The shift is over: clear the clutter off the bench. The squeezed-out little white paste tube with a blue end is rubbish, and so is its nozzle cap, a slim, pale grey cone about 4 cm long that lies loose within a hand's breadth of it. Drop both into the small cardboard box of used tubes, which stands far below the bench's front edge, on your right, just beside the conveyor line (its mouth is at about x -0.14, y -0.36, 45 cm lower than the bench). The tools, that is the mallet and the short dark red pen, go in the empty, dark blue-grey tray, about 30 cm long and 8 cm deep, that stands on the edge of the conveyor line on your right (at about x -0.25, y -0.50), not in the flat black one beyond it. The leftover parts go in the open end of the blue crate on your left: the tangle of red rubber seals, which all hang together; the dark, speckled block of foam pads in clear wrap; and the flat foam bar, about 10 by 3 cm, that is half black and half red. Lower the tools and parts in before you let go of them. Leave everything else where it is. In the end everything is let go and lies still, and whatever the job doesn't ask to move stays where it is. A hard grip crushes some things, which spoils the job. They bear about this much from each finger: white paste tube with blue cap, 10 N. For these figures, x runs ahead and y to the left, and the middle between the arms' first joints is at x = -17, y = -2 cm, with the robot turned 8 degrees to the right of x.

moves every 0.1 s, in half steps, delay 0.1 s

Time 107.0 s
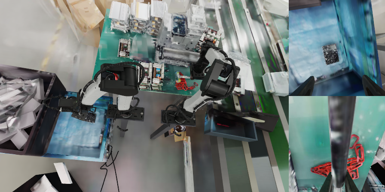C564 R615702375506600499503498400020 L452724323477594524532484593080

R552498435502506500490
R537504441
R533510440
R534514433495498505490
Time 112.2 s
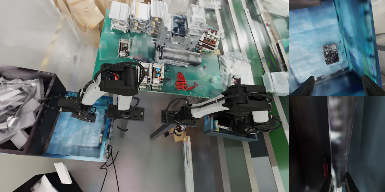C564 R676720300509600497480498402020 L452724323477594524532484593080

R485526506503500508515
R488516503502500504512
R496510502
R496508502
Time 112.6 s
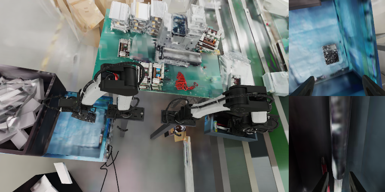C564 R674722301506600498480499402033 L452724323477594524532484593080

R500506500
hold
hold
hold
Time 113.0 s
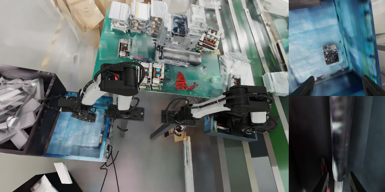C564 R675723301506600498480499402033 L452724323477594524532484593080

hold
R498460500
R498420500
R498382500
R506348499
R502336500500500496540
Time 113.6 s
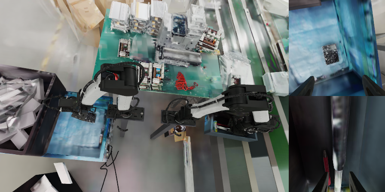C564 R675716301505600498480499402033 L452724323477594524532484593080

R486344502500500502540
R474394503501500506540
R470436504501500508522
R470464504501500508511
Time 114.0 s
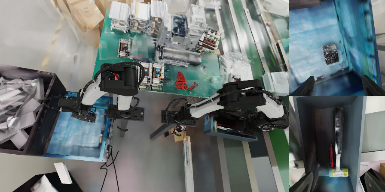C564 R677697300507600498480499402093 L452724323477594524532484593080

R482470502
R492470501
R496468500
R500470500
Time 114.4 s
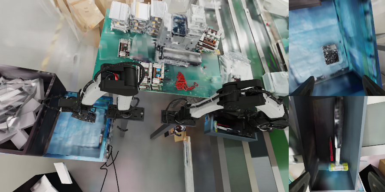C564 R674696301503600498480499402093 L452724323477594524532484593080

R500476500
R500486500
hold
hold
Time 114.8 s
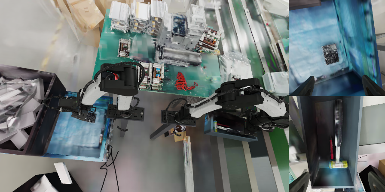C564 R674693301505600498480499402093 L452724323477594524532484593080

hold
hold
L512460517496510500466
L526422533492522501466
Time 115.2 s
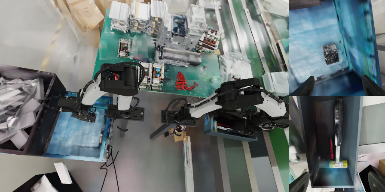C564 R674693301505600498480499402093 L453723323478594525532483593064

L543398557488532501482
L553398570484538502500
L567432570483534496500
L574460559483524490500
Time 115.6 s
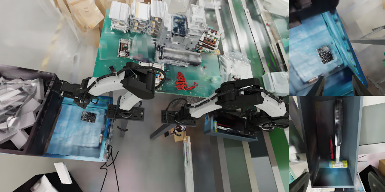C564 R674693301505600498480499402093 L459707337477594526554490584046

L569472550483518490500
L538478528487506496500
L528478531490506499500
L529478541490508503500
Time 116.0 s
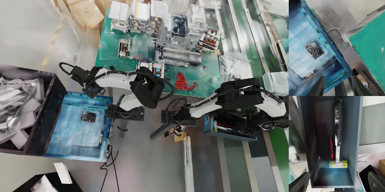C564 R674693301505600498480499402093 L469705344486597522562491578046

L540476560489514505500
L523476541493508507500
L519480540493504507500
L522484544493504507500
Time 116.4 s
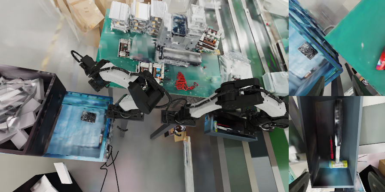C564 R674693301505600498480499402093 L476704353490597520570493571046

L534484564493512507500
L518488546495506505500
L516490544495502505500
L521492552493506505500
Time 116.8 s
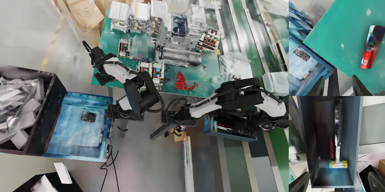C564 R674693301505600498480499402093 L483703361492598519577494564046

L532492565493512507500
L520492550495508507500
L511492541497502506500
L507492537499502508500
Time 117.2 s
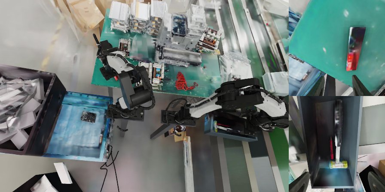C564 R674693301506600498480499402093 L489703369494599516582496557046

L509492541499504506500
L507492537499504506500
L502492534499502508500
L499492528499502508500
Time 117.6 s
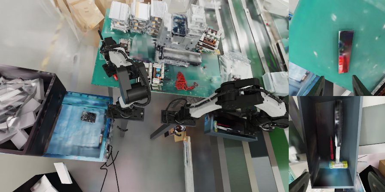C564 R674693301506600498480499402093 L493703374495599515585496553046

L499494526499500508500
L497494525501500508500
L499494524501502506500
L499494524501502506500
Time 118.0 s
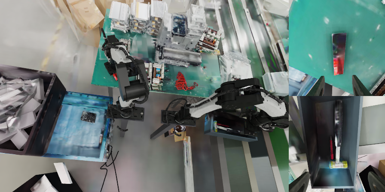C564 R674693301506600498480499402093 L495703376495599514586497551046

L495492523501500508500
L492494519501500508500
L490494515501498508500
L490494513501498508500
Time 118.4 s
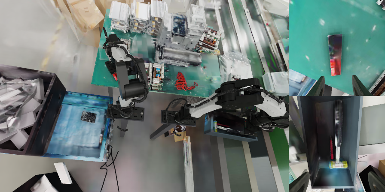C564 R674693301506600498480499402093 L495703377496599514586497550046

L490494513501498508500
L490492513501498508500
L489494511501498506500
L493498507
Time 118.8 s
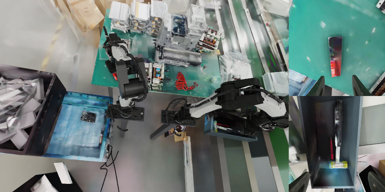C564 R674693301506600498480499402093 L494702378493599514586499551046

L496500502
hold
hold
hold
